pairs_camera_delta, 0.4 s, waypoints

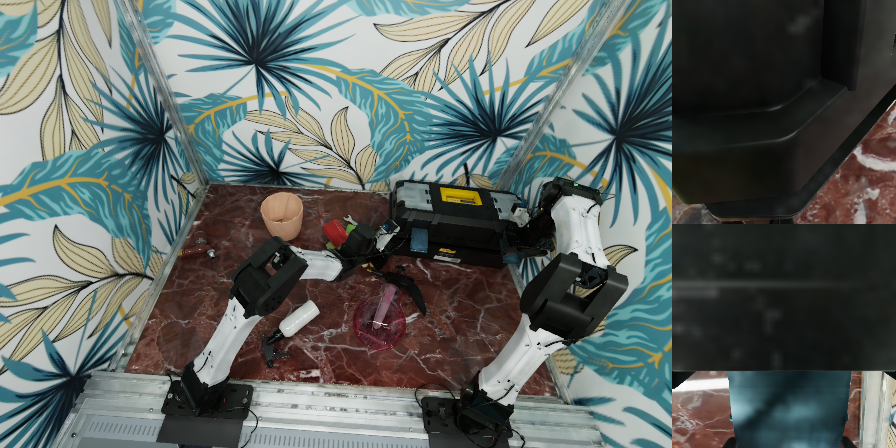R 488 81 798, -1 56 83, 99 12 -7, 45. L 172 69 919, 74 -14 66, 58 64 -51, 0. Camera 817, 3 -63 -77

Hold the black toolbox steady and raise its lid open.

R: position x=+1 y=-26 z=-18 rotation rx=+6.6 ry=+0.0 rz=+0.0 grip=-45
